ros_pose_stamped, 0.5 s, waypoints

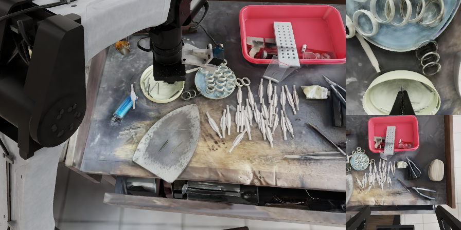R 271 -296 298, 46 0 -89, -1 -100 0, 95. L 387 49 23, 0 -1 -100, -99 -12 0, 3. Camera 54 0 551, 41 6 -91, 8 -100 -4
right_pose: {position: {x: 0.2706, y: -0.2965, z: 0.2982}, orientation: {x: -0.972, y: 0.006, z: -0.236, w: 0.000}}
right_gripper: {position: 0.0946}
left_pose: {position: {x: 0.3866, y: 0.0491, z: 0.0232}, orientation: {x: 0.747, y: -0.665, z: 0.002, w: 0.002}}
left_gripper: {position: 0.0028}

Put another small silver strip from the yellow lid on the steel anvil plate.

right_pose: {position: {x: 0.2706, y: -0.2964, z: 0.2982}, orientation: {x: -0.972, y: 0.006, z: -0.237, w: 0.000}}
left_pose: {position: {x: 0.3769, y: 0.0508, z: 0.0594}, orientation: {x: 0.747, y: -0.665, z: 0.008, w: 0.002}}
left_gripper: {position: 0.0000}
